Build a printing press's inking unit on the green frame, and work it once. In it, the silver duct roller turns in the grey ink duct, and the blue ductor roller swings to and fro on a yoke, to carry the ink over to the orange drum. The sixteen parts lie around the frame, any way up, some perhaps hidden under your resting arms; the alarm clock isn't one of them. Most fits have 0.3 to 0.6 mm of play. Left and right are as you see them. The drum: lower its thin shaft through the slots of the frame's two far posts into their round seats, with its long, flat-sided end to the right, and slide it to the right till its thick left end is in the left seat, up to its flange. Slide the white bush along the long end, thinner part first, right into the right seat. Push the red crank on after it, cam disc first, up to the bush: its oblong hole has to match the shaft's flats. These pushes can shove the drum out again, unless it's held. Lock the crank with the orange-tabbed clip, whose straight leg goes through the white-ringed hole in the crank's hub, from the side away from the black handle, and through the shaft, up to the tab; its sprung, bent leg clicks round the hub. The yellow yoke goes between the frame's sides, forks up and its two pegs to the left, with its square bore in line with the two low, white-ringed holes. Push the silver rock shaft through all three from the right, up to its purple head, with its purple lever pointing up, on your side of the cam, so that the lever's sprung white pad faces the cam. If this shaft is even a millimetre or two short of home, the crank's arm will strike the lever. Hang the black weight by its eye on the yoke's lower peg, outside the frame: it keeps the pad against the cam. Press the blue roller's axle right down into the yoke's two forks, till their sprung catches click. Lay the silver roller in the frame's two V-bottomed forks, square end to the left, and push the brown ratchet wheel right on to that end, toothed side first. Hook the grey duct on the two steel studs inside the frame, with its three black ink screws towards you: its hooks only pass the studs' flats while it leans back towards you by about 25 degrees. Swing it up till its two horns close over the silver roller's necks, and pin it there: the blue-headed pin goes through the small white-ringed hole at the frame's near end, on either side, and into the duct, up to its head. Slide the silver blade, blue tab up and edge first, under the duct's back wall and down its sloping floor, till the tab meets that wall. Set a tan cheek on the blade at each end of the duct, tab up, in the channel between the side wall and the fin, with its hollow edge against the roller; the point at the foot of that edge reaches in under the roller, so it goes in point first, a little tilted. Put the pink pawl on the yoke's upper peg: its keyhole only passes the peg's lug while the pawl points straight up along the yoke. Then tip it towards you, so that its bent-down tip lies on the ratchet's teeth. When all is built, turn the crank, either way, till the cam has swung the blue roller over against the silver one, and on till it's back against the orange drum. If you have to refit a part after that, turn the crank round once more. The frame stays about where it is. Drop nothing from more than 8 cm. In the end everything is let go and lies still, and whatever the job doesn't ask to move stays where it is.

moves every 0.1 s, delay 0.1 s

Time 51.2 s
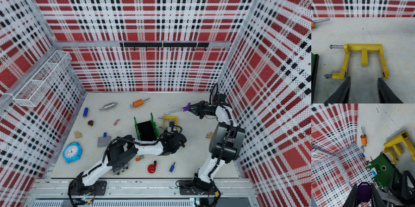C550 R552673383419539545514586451020 L525709368505535593600499495042

R501498501 L499517512500499503500
R500498501 L499517511500499504500
L498517508500499504500
L498516505500500504500
L498516503499500504500
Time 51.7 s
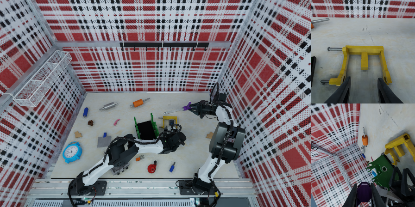C550 R552672384419538545514587453020 L525709371505535594600498495042

L498516503499500504500
L497517503499499504500
L496516503500499504500
L496516503500499504500
L496516503500499504500
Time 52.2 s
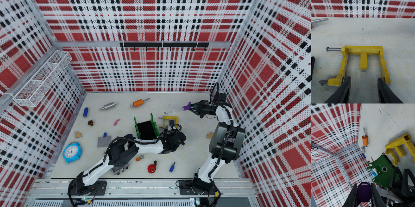C550 R552672384419538546514587453020 L526709371506535593600497495042

L496516503499499505500
L496517503499499505500
L496515502499499505500
L497512502500499504500
L497510502500499504500
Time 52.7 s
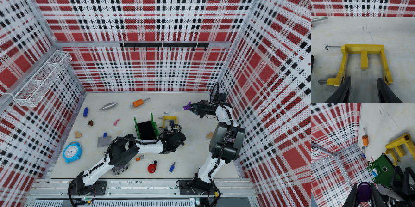C550 R552672384419538546514587453020 L526711371506535593600498495042

L497510501500499504500
L497510502500499503500
L497510502500499503500
L497510502500499503500
L497510501500499503500
L497510502500499503500
L497509502500499503500
L498506502
L498505501
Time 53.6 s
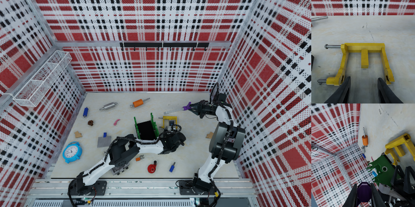C550 R552672384419538545514587452020 L525712371505536593600500495042

L498505501
L498505501
L498505501
L500508511
L501509520501498501500
L501507520
L500506519
L502503515
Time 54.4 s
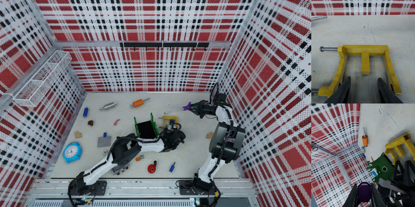C550 R552672384419538546514587452020 L525715377502535594600501497042

L505503513
L505504511
L503504508
L503504507
L503504507
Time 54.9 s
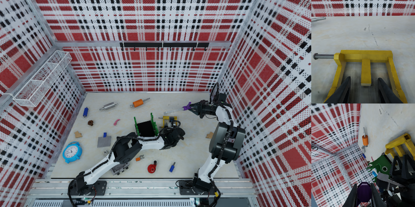C550 R552672384419538546514587453020 L525716381502535594600501498042

L503504508
L502505509
L502504508
L503503505
L503501502
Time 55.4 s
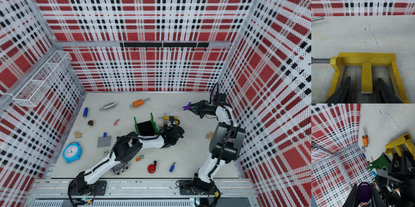C550 R552672384419538546514587453020 L525717384502535594600501498042

L504501500
L503501500
L503501500
L503501500
L503501500
L503501500
L503501500
L502501500
hold
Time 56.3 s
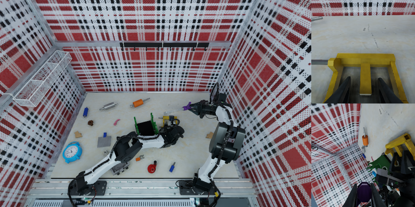C550 R552672384419538546514587453020 L526717385503535594600501497042

hold
hold
L500500500500500500460
L501500499500500500460
L500500499500500500481
L500500500500499500486
